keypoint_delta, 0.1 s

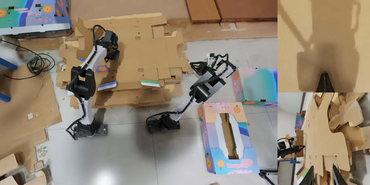R 366 855 522, -68 37 64, 49 87 1, 30. L -142 903 606, 11 93 36, 96 -1 -26, 0. Camera 1017, 3 93 36, 100 -3 0

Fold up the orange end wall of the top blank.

R543554513496464502492475513 L501505500497502496496501496
